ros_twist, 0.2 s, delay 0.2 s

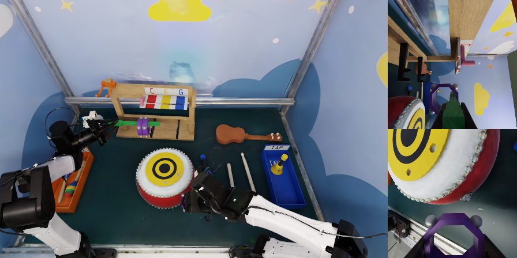R 160 -61 140, 32 50 -81, 16 -87 -47, 63. L 428 236 251, 60 -80 0, 0 0 100, 18. Camera -130 -60 893, 64 -1 -77, 0 -100 1

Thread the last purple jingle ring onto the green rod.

right_twist: {linear: {x: 0.141, y: 0.030, z: 0.097}, angular: {x: 0.64, y: 0.03, z: -0.36}}
right_gripper: {position: 0.022}
left_twist: {linear: {x: 0.000, y: 0.000, z: 0.000}, angular: {x: 0.00, y: 0.00, z: 0.00}}
left_gripper: {position: 0.000}
